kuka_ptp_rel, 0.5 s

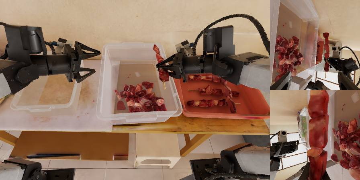R joints 15 73 49 -12 -44 56, 308 -109 217, 39 82 -42, -7 -43 -90, 16. L joints -13 71 50 -10 42 -62, 319 119 240, 47 -80 -37, 8 -38 92, 78. Camera -59 11 570, 61 -5 -79, -7 -100 2

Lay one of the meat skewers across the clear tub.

R: PTP_REL {A1 8.71, A2 4.49, A3 -4.82, A4 23.57, A5 3.79, A6 17.24}
R: GRIP(0.0)
L: PTP_REL {A1 -2.71, A2 2.31, A3 -7.97, A4 22.26, A5 -0.30, A6 -13.84}
L: GRIP(77.0)
